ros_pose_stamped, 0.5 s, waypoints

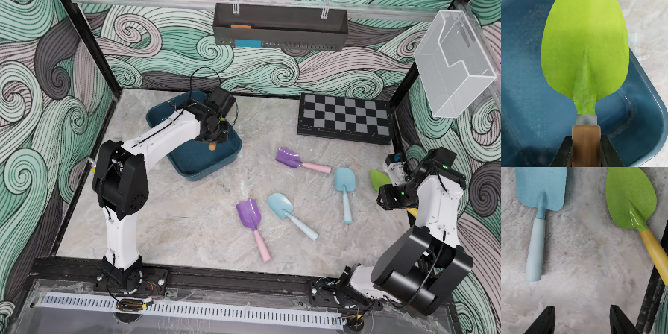R 242 -420 133, 24 4 -97, 16 -99 0, 47. L 441 113 132, 45 8 -89, 7 -100 -5, 22. Camera -110 -36 893, 50 2 -87, 6 -100 1
right_pose: {position: {x: 0.2422, y: -0.4205, z: 0.1332}, orientation: {x: -0.989, y: -0.080, z: -0.120, w: 0.011}}
right_gripper: {position: 0.0466}
left_pose: {position: {x: 0.4409, y: 0.1131, z: 0.1325}, orientation: {x: -0.972, y: -0.030, z: -0.231, w: 0.034}}
left_gripper: {position: 0.0217}

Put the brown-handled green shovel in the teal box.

right_pose: {position: {x: 0.2422, y: -0.4204, z: 0.1332}, orientation: {x: -0.989, y: -0.080, z: -0.121, w: 0.011}}
right_gripper: {position: 0.0461}
left_pose: {position: {x: 0.4885, y: 0.1890, z: 0.1349}, orientation: {x: -0.965, y: -0.052, z: -0.258, w: 0.014}}
left_gripper: {position: 0.0000}
